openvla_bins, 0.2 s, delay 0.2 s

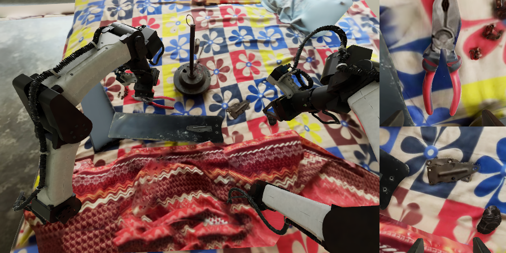R 279 -66 479, -25 1 97, 85 -48 23, 48. L -160 -146 592, 1 33 94, 14 -93 33, 75. Camera 577, 2 -37 -93

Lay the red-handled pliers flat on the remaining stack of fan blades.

129 129 129 126 128 127 131 125 132 140 126 127 128 207
